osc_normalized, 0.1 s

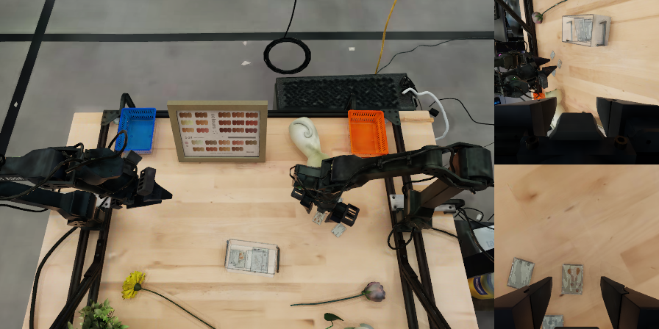R 6 -196 53, -21 9 -97, 48 88 -2, 46. L -12 203 255, -4 -75 -66, 2 66 -75, 45. Camera -275 -10 1047, 40 2 -91, 1 -100 -1

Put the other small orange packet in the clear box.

[0.008, -0.023, -0.029, -0.002, 0.010, -0.014, -0.16, 0.000, 0.000, 0.000, 0.000, 0.000, 0.000, -0.14]
